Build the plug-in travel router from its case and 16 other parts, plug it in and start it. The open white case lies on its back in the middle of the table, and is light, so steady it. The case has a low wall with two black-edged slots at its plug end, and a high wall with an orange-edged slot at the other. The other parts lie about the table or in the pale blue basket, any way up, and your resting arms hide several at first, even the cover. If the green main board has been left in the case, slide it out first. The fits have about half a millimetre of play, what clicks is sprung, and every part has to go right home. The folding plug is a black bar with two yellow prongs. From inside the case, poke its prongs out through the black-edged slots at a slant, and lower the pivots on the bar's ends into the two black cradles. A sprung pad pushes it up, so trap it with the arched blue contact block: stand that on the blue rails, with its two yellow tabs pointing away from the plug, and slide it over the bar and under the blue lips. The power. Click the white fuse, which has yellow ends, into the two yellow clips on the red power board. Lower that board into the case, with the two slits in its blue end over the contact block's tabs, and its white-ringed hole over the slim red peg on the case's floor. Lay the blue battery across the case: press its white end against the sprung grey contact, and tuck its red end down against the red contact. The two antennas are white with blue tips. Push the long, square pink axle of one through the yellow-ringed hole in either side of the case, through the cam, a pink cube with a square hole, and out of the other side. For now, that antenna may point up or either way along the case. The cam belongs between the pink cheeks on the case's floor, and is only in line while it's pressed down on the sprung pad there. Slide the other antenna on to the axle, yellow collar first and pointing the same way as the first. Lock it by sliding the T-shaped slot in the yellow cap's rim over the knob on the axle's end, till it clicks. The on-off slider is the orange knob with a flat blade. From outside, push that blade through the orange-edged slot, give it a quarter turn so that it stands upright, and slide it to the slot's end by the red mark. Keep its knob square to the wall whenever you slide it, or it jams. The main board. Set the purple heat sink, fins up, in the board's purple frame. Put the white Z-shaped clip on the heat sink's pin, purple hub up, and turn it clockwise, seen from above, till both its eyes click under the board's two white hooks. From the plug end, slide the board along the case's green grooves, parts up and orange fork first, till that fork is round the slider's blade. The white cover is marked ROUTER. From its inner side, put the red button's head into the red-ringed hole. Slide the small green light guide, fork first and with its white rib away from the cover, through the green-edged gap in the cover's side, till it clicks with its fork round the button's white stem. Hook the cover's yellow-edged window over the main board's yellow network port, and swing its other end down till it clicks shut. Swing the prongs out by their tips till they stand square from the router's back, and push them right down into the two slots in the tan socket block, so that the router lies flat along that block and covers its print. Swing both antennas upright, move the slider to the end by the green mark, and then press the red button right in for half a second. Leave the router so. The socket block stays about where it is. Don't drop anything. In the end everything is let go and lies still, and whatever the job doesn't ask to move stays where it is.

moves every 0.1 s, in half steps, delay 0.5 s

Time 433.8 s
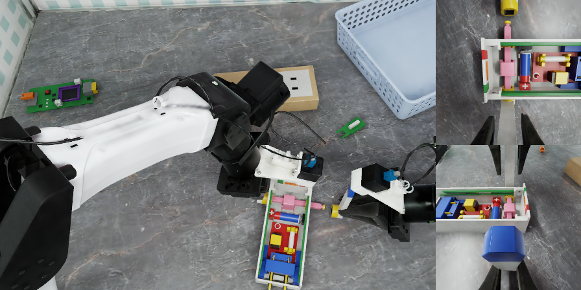C561 R534670308414549515517500598017 L501663314525597495480500402030

L500498500500500500488
L500498500500500500488
L500498500500500500493
L500498500500500500493
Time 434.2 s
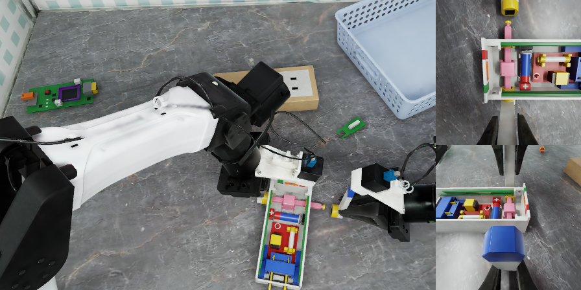C561 R534670308414549515517500598017 L501663314525597495481499402019

L500498500500500500493
hold
hold
hold
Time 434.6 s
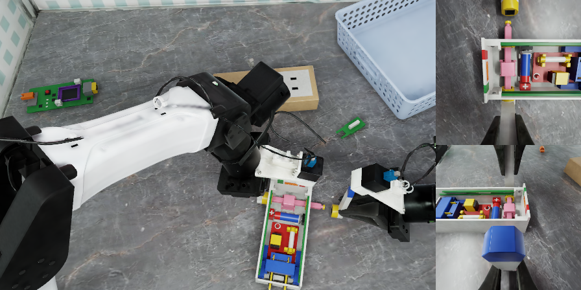C561 R534670308414549515517500598017 L501663314525597495481499402016

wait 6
R500498502
R500496502500502498500
R498496502
R496494502500502496500
hold
R498502502
R500504504
R500504504
R502504504
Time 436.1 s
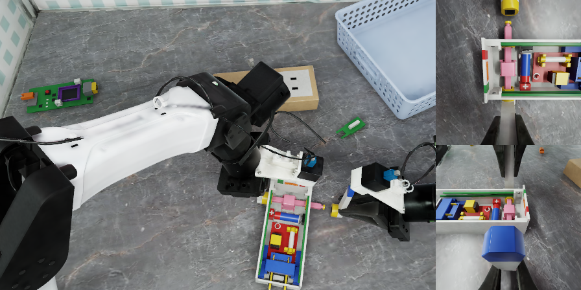C561 R534669308414549515518500598017 L501663314525597495481499402016

R502504504
R502504504
R502504504
R502502504
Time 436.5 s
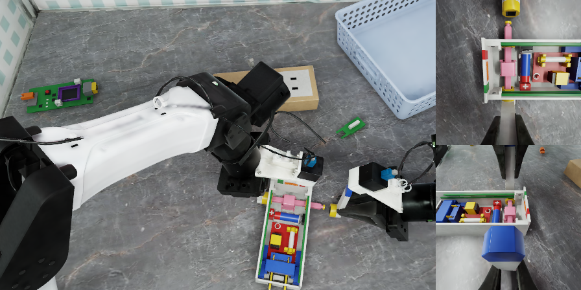C561 R534668307415550515518500598017 L501663314525597495481499402016

hold
hold
hold
hold
hold
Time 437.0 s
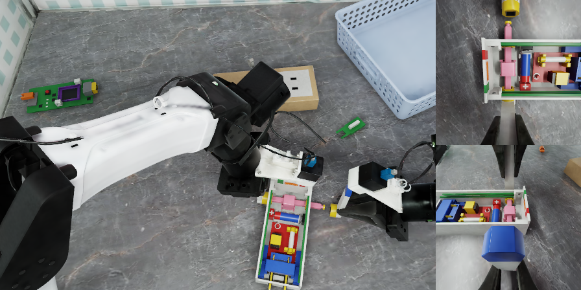C561 R534669308415551515518501598017 L501663314525597495481499402016

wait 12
R500502500
hold
R498504500
R498504500500500498500
R496504500
R496502500
R496502500
hold
hold
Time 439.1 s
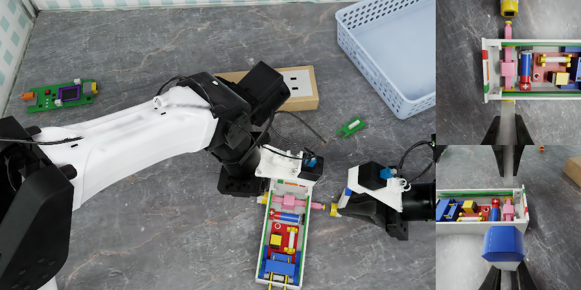C561 R534669308415551516518500598017 L501663314525597495481499402016

hold
hold
hold
hold
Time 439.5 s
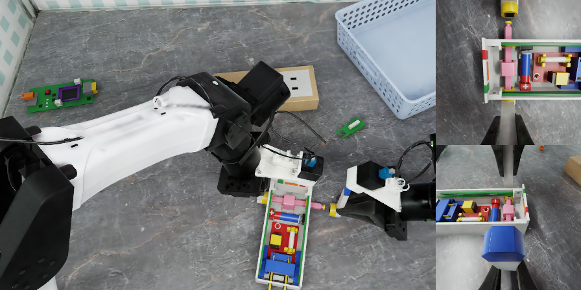C561 R534669308416551516519501598017 L501663314525597495481499402016

hold
hold
hold
hold
hold
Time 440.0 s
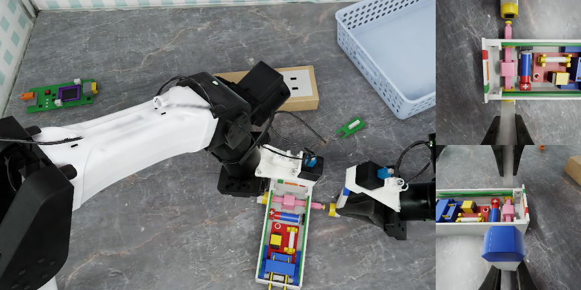C561 R533669308416552516518500598017 L501663314525597495481499402016

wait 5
R498500498502500500500
R496500500
R494500500502500502500
R492500500
R490502499
R486504499
R484504499
R484506501
R482504503
R482504503
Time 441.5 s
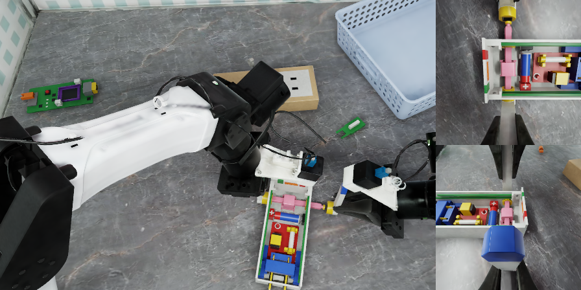C561 R532669309416551516518499598017 L501663314525597495481499402016

R482504503
R488504503
R490502503500502502500
R490498503
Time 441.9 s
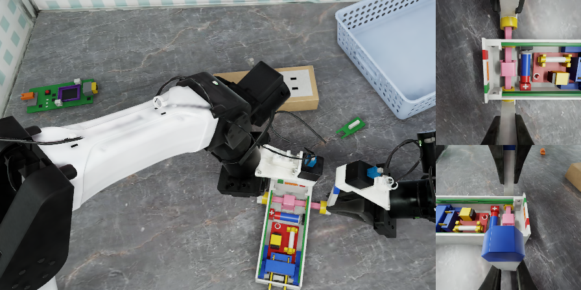C561 R529668309415551516517498598017 L501663314525597495481499402016

R492498500502500502500
R492496500
R494494500504498504500
R494494500504498504500
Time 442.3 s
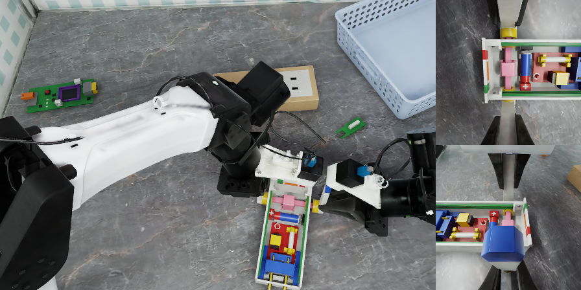C561 R526668310415551516518499598017 L501663314525597494481499402016

R496494500504498504500
R496494500
R496494500
R496494500504498504500
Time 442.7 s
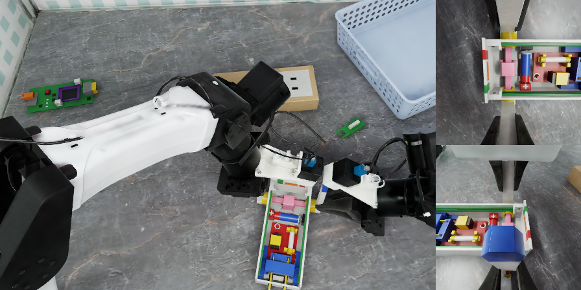C561 R525668310415551516518499598017 L501663314525597494481499402016

R496494500
R496494500
R496494500
R496494500
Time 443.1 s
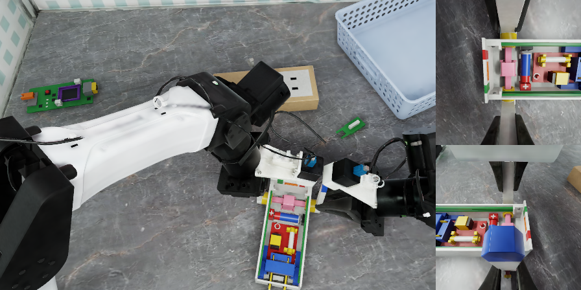C561 R525668310415551516518499598017 L501663314525597494481499402016

R496494500
R496494500
R496494500
R496494500
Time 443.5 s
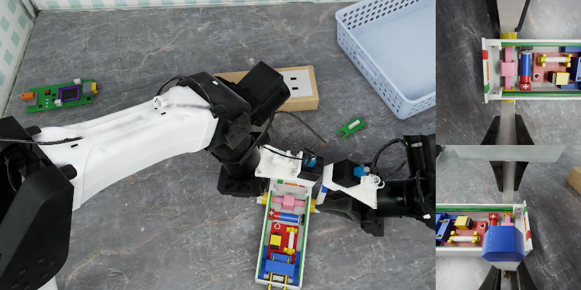C561 R525668310415550517518498598017 L501663314524597494481499402016

R498496500
R498498500
R498498498500498502515
R500498498500500500515
R502502498498500498510
R508510500496504494500
R512512501494506494500
R514512501494506494500
R520508499496506494500
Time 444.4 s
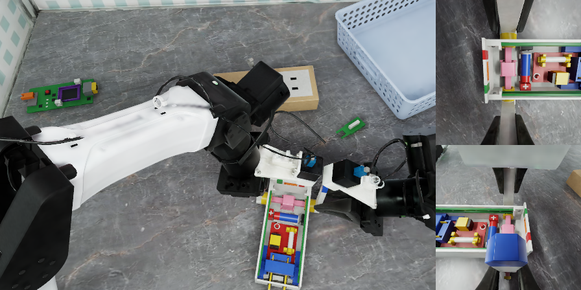C561 R524668310414548516517497599025 L500663314524597494481499402016

R524502499496506494500
R530496498498504494500
R530490496
R526490495
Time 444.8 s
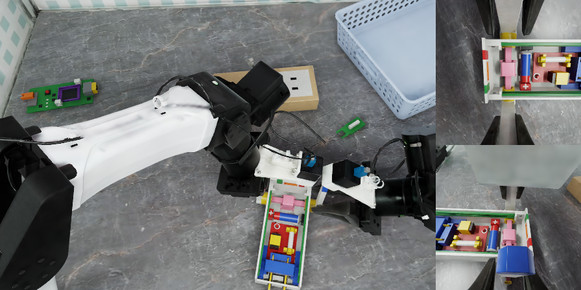C561 R523667309413547515515496599030 L500663314524597494481499402016

R522488495
R520488495
R520488495
R518488495
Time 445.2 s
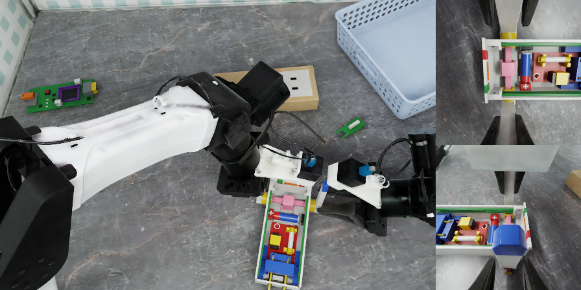C561 R526667309414549516518498598030 L500663314524597494481499402016

R516488495
R514488497
R510490497
R506492500
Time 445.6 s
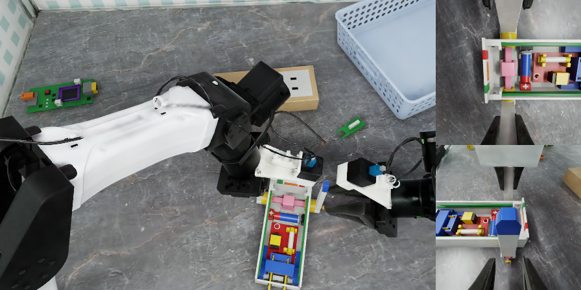C561 R529666309415550517518499598030 L501663314524597494481499402016

R504494500
R504494502
R504494502
R504494502
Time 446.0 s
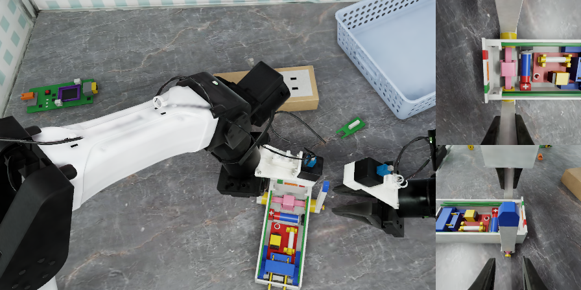C561 R531665308415550517518498598030 L501663314524597494481499402016

R502496502
hold
hold
hold
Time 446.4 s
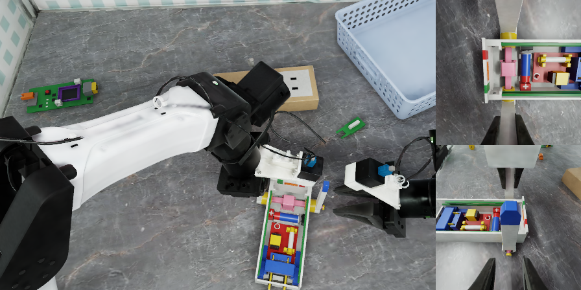C561 R532664308415550516518498598030 L501663314524597494481499402016

L500500500500500500516
L500500500500500500516
L500500498500500500511
hold
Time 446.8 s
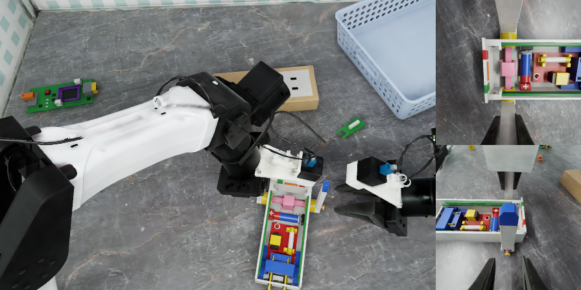C561 R532664308415550516517497598030 L501663314524597494481499402016

L490490503
L486478505
L476460507500494502500
L468444508500490502500
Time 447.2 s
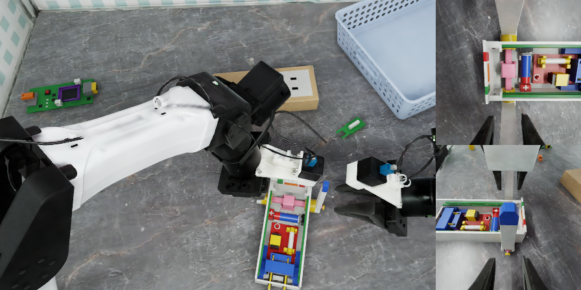C561 R532664308415550516517497598030 L501663314525597494481499402030

L449448513498478504500
L437460515496466508500
L425478516493454510500
L419494514491448513500
L412502511489444515513
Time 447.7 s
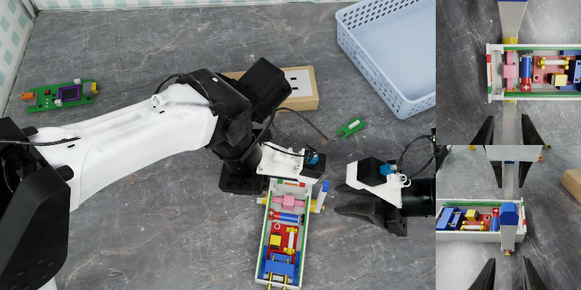C561 R532664308415550516517497598030 L501661314526596495481500402030

L410508507489442517513
L412506505489442517508
L414506503491442515500
L414506503491440515500
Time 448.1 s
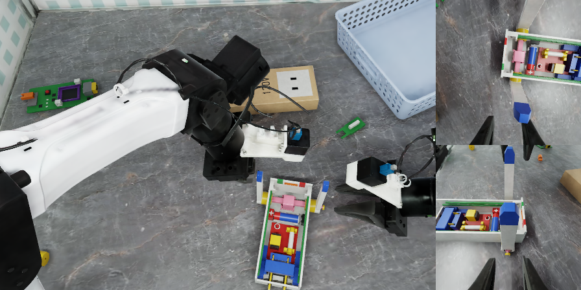C561 R532664308415550516517497598030 L495653318528596499495500400030

L412508501491440515500
L414508499491440515500
L414510495491440515500
L415510491491440513500
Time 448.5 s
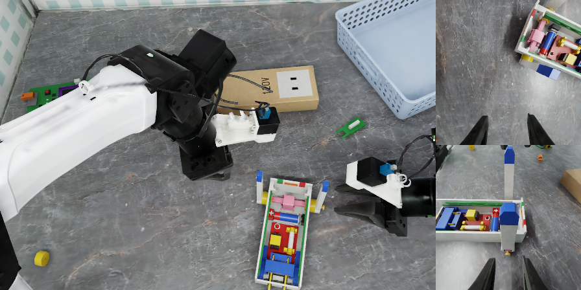C561 R532664308415550516517497598030 L484652320525597501522496402044

L415510489491440513500
L415510487493440512500
L417510486493440514500
L419512484491442513500
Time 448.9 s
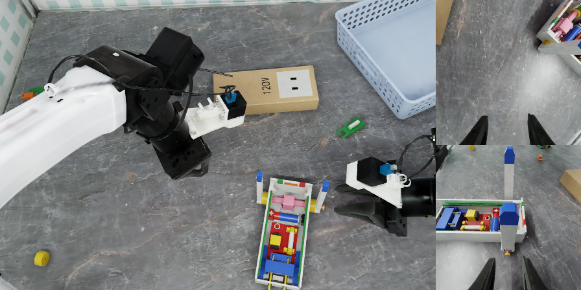C561 R532664308415550516517497598030 L474652322521598505548494412044

L419512482491440513500
L419514478491440513500
L421514474491440513500
L422514472493440512500
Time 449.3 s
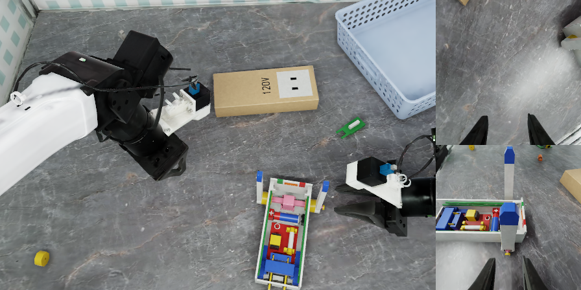C561 R532664308415550516517497598030 L464652322518598507570493429044

L422514472491440513500
L424516470491440513500
L424516468491440513500
L426518464491440513500
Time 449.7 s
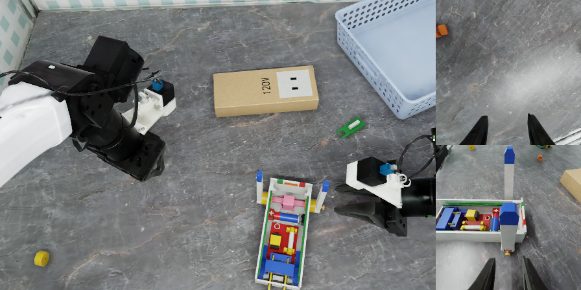C561 R532664308415550516517497598030 L454652321514598510587492451044

L426516462493440512500
L430516462493440512500
L430518460493440512500
L432520458491440513500
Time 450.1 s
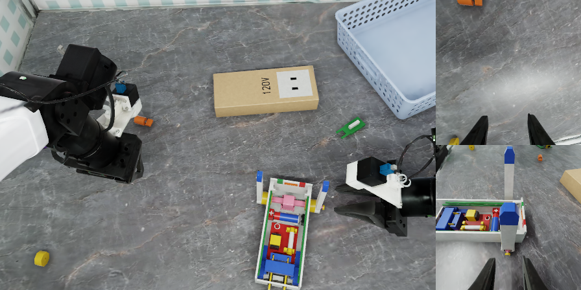C561 R532664308415550516517497598030 L446652319511599511597492477044

L432520456491440513500
L433520453491440513500
L435520451491440513500
L437522449491440513500
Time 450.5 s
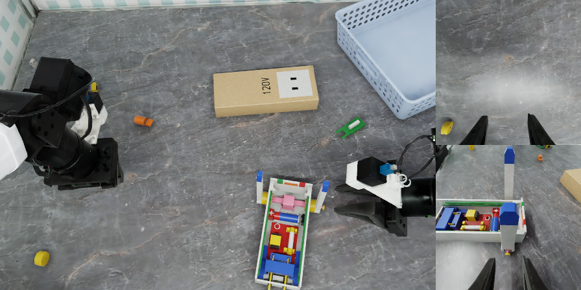C561 R532664308415550516517497598030 L437653315507599513600493505044

L439522447491440513500
L441522445491440513500
L443522445491440513500
L445522443491440513500
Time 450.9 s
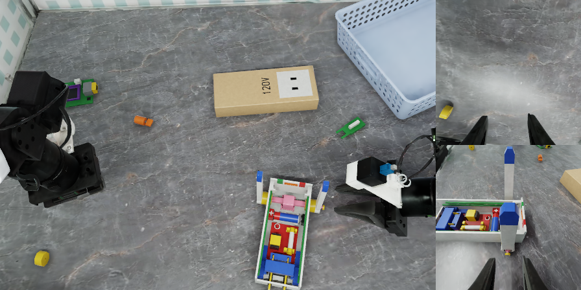C561 R532664308415550516517497598030 L430654312502599513594493532044

L447524441491440513500
L449524441491440513500
L449524439491440513500
L451524439489440513500
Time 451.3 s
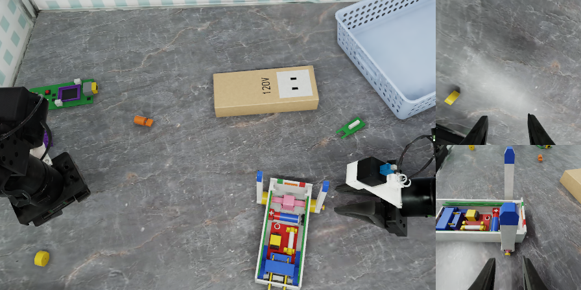C561 R532664308415550516517497598030 L423656307498599513582494557044

L455524438489442511500
L465520448489456511500
L469520450489462511500
L471518451489466511500
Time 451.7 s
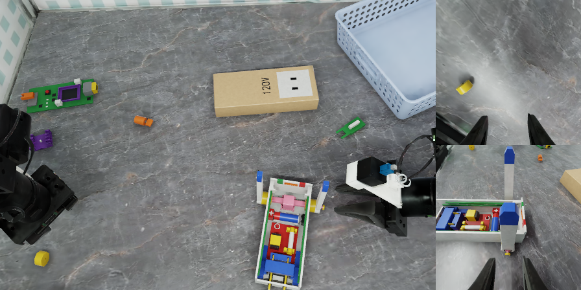C561 R532664308415550516517497598030 L417657301494599512563494577044

L471520451489466511500
L473518453487470511500
L478516457487476511500
L478516457487476511500
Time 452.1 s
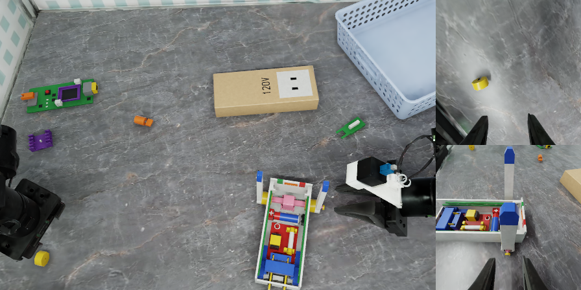C561 R532664308415550516517497598030 L413659297491599511543494590044

L476518455487476511500
L476518455486476509500
L480516459486480509500
L482514463486486509500
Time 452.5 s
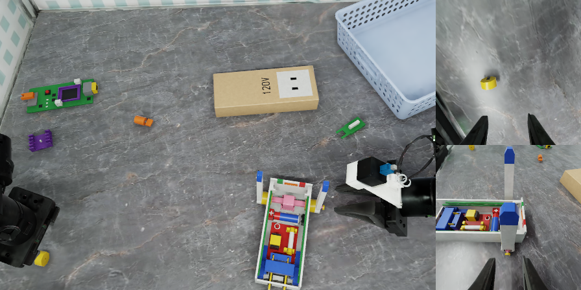C561 R532664308415550516517497598030 L411660294489599510531494595044

L486512467486492509500
L486514467484494509500
L486514467484494509500
L486514467484494509500
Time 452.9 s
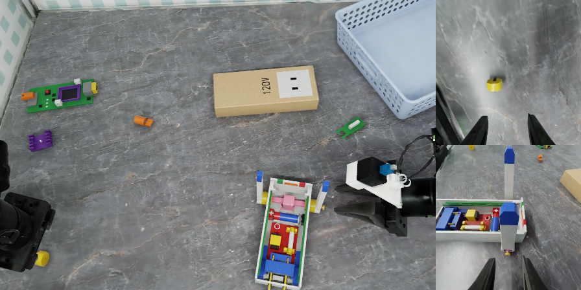C561 R532664308415550516517498598030 L410661292488599509522494597044

L488510471486494507500
L491506480490496505500
L493502490494498502500
L498502494
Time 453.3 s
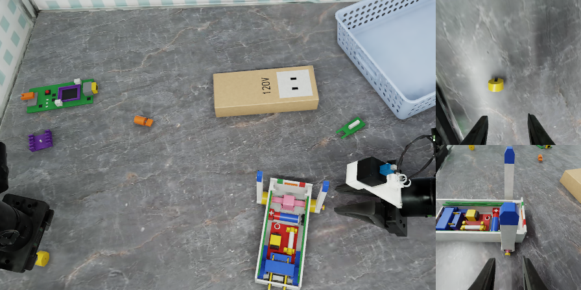C561 R532664308415550516517498598030 L409661292487599509520494598044

hold
hold
hold
hold
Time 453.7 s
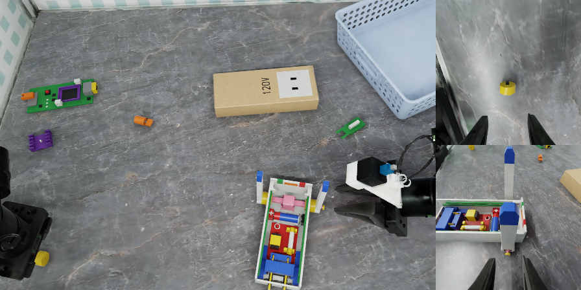C561 R532664308415550516517498598030 L408662289484599503518499598044

L502502502500508500500
L504502502498514502500
L504502502496528502500
L504500504494540504500
L504502504492550506500
L504502502490554507500
L502502502488556507500
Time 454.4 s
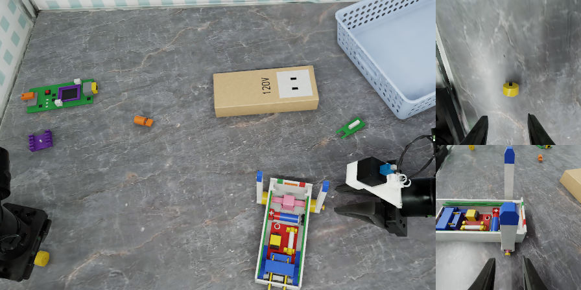C561 R532664308415550516517498598030 L407662288484599502518501598044

L502500504488558509500
L502500504488560509500
L502500502488560507500
L500502502488558507500
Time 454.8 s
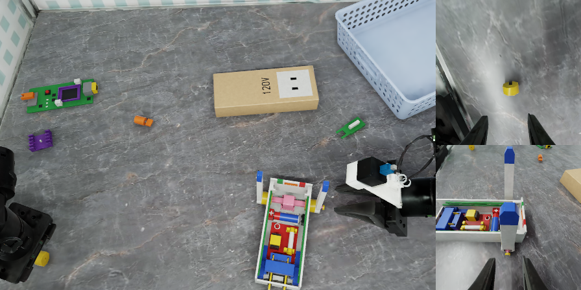C561 R532664308415550516517498598030 L408663287482598501533505594044

L502500502486560507500
L502500502486560507500
L502500504486560507500
L502500502486558507500
